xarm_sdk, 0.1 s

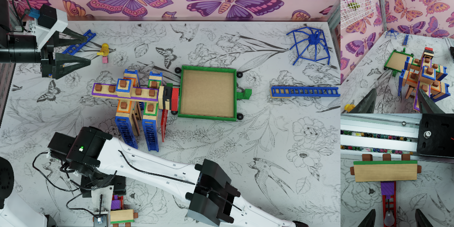R 121 163 87, -27 4 -96, -7 100 6, 54. L 395 196 319, 23 -91 -36, -97 -24 1, 60. Camera 3 2 866, 40 0 -92, 0 -100 0
right.set_servo_cartesian([121.3, 163.0, 87.1, 176.2, -15.3, -175.1])
right.set_gripper_position(501)
left.set_servo_cartesian([395.3, 195.8, 319.4, 178.6, -69.1, -74.6])
left.set_gripper_position(554)

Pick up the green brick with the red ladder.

right.set_servo_cartesian([120.3, 153.5, 73.9, 179.7, -15.1, -175.1])
right.set_gripper_position(509)
left.set_servo_cartesian([395.3, 195.8, 319.4, 178.4, -69.1, -74.3])
left.set_gripper_position(566)
